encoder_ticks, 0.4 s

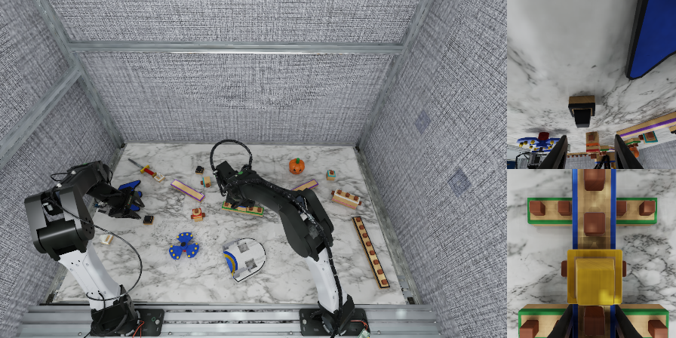R joints 41 123 98 -49 19 50, 397 -30 58, 41 -8 -91, -19 -98 0, 31. L joints 21 113 82 -66 26 -67, 342 352 60, 5 -45 -89, 100 -1 6, 44. Camera -128 -60 869, 64 -1 -77, 0 -100 1
2518,3448,3167,1495,2270,2613,31,2285,3334,2984,1296,2345,1291,44

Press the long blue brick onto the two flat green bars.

2518,3457,3170,1495,2270,2612,0,2285,3334,2984,1296,2345,1291,44
